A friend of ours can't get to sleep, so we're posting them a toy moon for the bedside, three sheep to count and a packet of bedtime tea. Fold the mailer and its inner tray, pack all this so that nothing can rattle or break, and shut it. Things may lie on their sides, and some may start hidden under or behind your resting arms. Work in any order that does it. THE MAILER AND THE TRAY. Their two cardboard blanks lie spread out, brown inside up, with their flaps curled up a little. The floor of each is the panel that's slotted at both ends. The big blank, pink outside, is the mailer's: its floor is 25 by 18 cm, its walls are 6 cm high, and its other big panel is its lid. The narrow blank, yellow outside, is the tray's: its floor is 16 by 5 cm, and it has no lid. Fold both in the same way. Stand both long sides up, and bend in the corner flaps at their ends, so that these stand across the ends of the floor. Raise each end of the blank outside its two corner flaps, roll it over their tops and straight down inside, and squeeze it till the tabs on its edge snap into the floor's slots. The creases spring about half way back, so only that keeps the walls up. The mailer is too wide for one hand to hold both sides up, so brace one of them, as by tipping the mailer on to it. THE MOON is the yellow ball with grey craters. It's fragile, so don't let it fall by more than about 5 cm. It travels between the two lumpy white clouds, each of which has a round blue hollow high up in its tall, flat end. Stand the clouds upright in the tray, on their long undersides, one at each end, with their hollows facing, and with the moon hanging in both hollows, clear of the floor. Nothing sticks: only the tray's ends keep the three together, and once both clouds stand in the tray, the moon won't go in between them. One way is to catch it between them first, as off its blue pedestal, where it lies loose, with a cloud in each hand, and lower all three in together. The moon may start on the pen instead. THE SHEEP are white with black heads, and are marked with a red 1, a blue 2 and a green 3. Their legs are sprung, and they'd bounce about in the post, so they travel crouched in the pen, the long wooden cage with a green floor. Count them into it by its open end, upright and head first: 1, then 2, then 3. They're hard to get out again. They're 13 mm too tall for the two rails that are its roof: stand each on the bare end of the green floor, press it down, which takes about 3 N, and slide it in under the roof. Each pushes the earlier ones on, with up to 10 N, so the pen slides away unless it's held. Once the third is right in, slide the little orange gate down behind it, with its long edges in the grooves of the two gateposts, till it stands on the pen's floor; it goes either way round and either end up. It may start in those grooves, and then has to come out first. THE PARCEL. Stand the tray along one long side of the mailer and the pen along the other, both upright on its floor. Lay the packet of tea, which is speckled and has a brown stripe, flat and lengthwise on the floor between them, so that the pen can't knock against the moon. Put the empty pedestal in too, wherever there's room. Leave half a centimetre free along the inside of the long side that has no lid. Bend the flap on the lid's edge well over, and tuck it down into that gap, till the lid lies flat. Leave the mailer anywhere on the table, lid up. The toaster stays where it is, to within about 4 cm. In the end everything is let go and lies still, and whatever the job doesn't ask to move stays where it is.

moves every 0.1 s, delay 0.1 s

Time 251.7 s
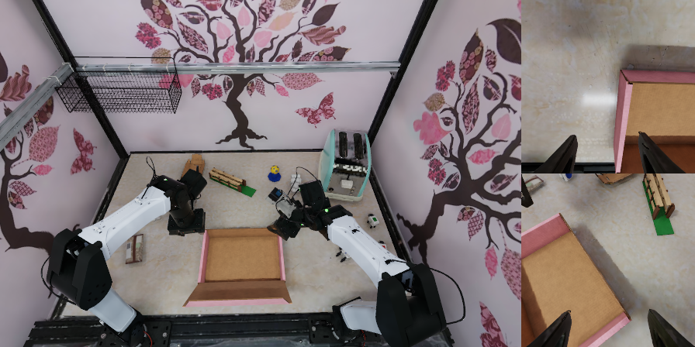C549 R509685363437570534552506585072 L443691354502600508599498510058

R484480543510501503500 L477497527507499504500
R482481545509501502500 L476499531508499504500
R477483553509500502500 L469500538508497504500
R485484542508501502500 L475501529507498504500
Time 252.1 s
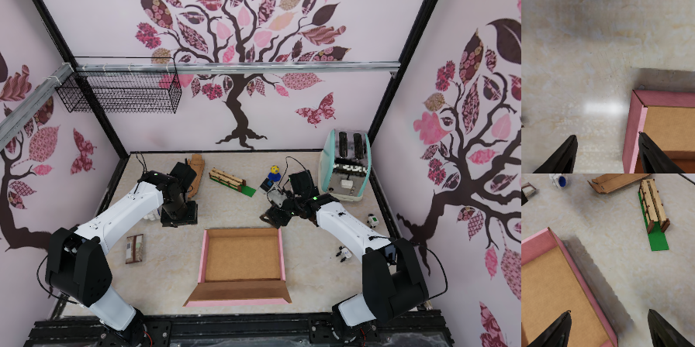C549 R503685373437569534551505586072 L436691363500599514599498512058

R486485541508501502500 L477501529507498504500
R484484543508501503500 L476500531508499503500
R478485552508500502500 L470500538509497503500
R477489553507500502500 L465500542509496504500
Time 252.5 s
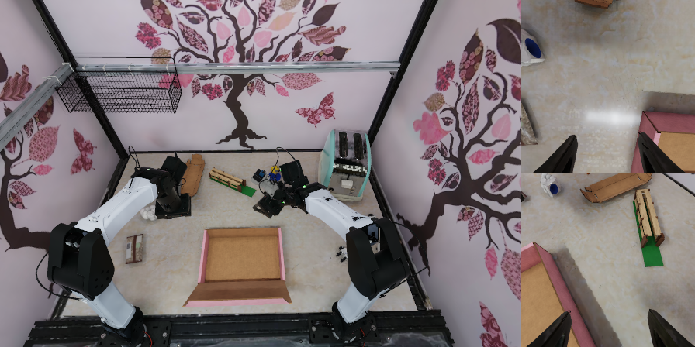C549 R497686383436569534551504586072 L429691371499598520599498515058

R477489552507500502500 L467499543510497504500
R478489551506500502500 L469499542510497504500
R479490550505500501500 L468499542510497504500
R480491549505500501500 L467498542510497504500
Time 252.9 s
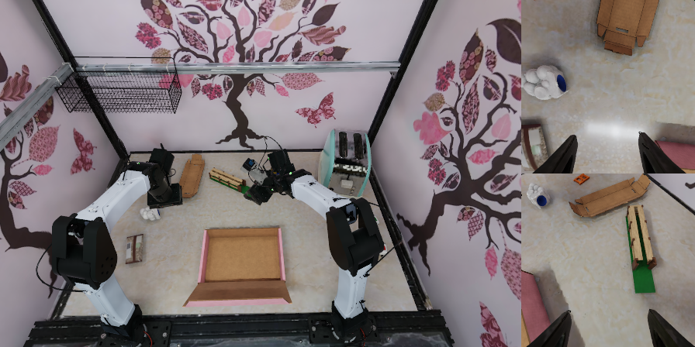C549 R488686397435568535549502587072 L419691383496596527598499519058

R481494547504500500500 L467498542510497504500
R481496546503500500500 L467498542510496504500
R481497546 L467499542510496504500
R482498545 L467499542510496504500
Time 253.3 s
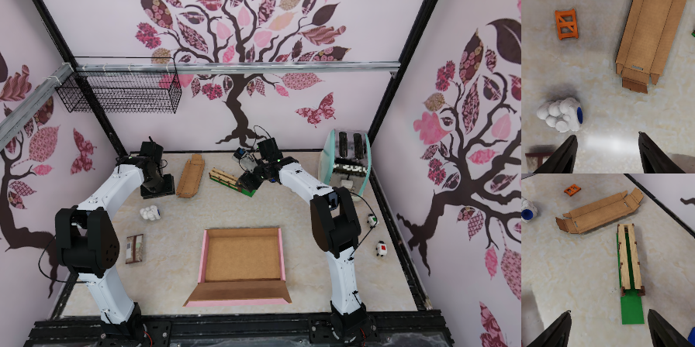C549 R480687410435568535548502588072 L410691395493593535597499523058

R486501539 L466498542510496504500
R489504534502500499500 L466498542510496504500
R492507529 L466497543511496504500
R494515524 L466500542511496504500
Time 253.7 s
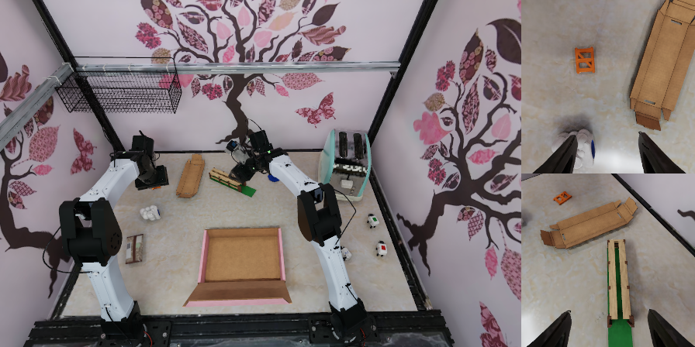C549 R473690420435568534548501588072 L400691408490590543596498527058

R497523519 L467502540511495504500
R500520514 L475502531509496504500
R501512514504501501500 L481510524507497503500
R501504515505501502500 L486514519505499503500
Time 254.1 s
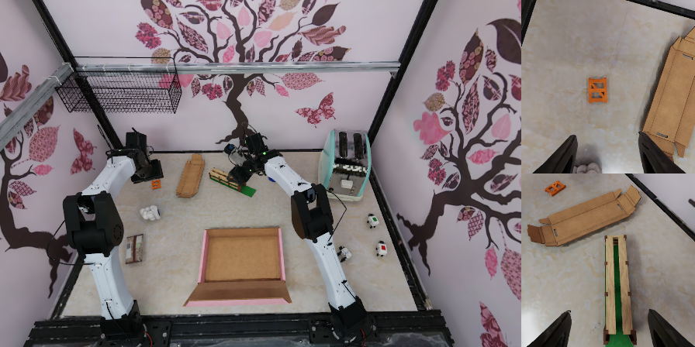C549 R472698421436570532547503588072 L394694416487587548596498529058

R502502515506501502500 L488517517504499503500
R502500515505501502500 L489515512503499502500
R502501514505501502500 L490514509502498502500
R503499513504501501500 L491514507502498502500
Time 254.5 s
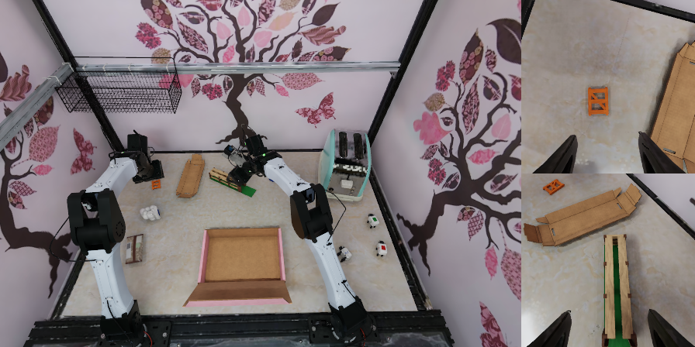C549 R472698421436570532547503588072 L393697419487586550596498529058

R503499513504501501500 L492516505
R503499513504501501500 L492518503
R503498513504501501500 L492519502
R503497513504501501500 L492519502
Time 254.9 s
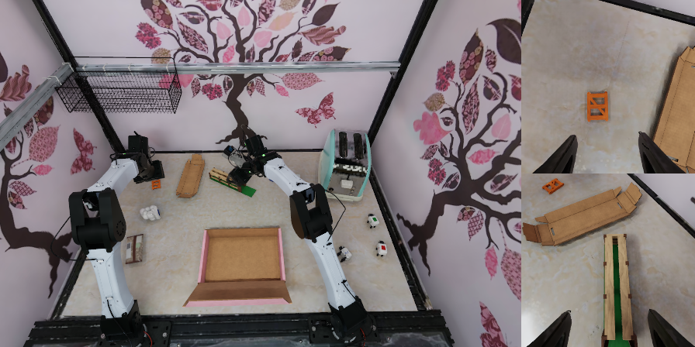C549 R471699421436570532547503588072 L392699420487585551596498529058

R503496513505501502500 L492519502
R503496513505501502500 L492517501
R503495513505501502500 L492514500
R504496513504501501500 L492511500
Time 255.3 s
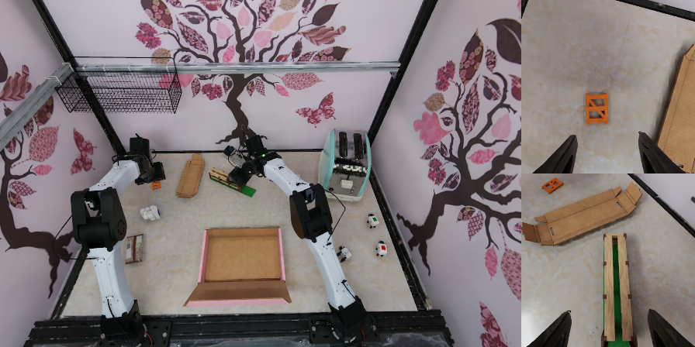C549 R471699422436570532547502588072 L392701421486585551596498529058

R504496512504501501500 L492510500
R504496512504501501500 L493511499
R504496512504501501500 L492511499
R504496512504501501500 L492511499
R504496512504501501500 L493511499
R503496512504501501500 L493511499
